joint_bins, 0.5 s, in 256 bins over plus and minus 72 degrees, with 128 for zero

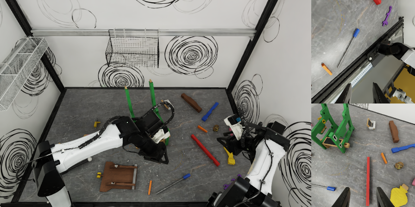R joints -42 71 62 -71 -51 -71, 250 -350 220, 60 51 -61, 59 -80 -8, 39. L joints -59 103 93 -57 29 -37, 155 -90 201, -22 -56 -80, -38 -71 59, 34. Camera -125 -53 897, 64 -1 -77, -1 -100 1

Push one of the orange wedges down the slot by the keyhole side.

128 128 128 128 128 128 106 127 167 153 98 114 116 93
